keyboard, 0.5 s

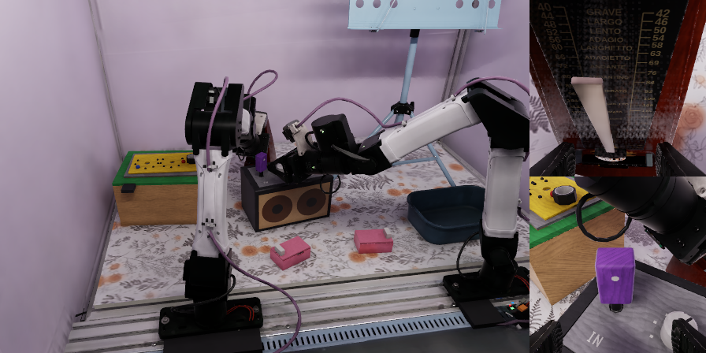R 39 499 884, -71 36 60, 65 -1 76, 55. L -20 572 1091, 20 64 74, 96 0 -26, 41. Camera 688, 0 52 85, 100 -1 0

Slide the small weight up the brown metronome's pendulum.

R> x1 L> x1
